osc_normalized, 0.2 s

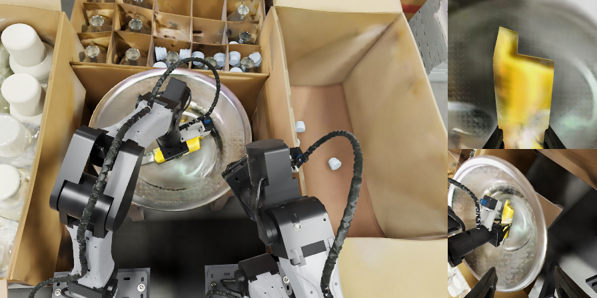R 197 -122 521, 51 12 -85, -67 -56 -48, 61. L 343 8 315, 4 -16 -99, -93 -37 2, 38. Camera 12 4 1143, 37 -14 -92, -5 -99 13

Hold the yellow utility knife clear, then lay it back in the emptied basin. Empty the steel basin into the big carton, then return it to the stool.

[0.004, 0.002, 0.001, 0.003, -0.007, 0.000, -0.32, 0.002, 0.001, 0.000, 0.000, 0.000, 0.000, 1.00]
